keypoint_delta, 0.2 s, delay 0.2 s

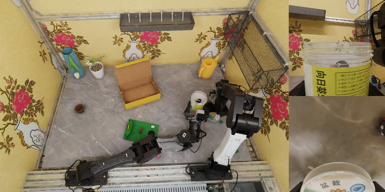R 393 898 448, 0 100 -8, 100 -1 -1, 81. L 266 767 447, 16 -40 90, 99 2 -17, 72. Camera 919, -1 84 55, 100 2 0

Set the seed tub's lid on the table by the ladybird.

R503506510506501516492501515 L500500500490500502510500498
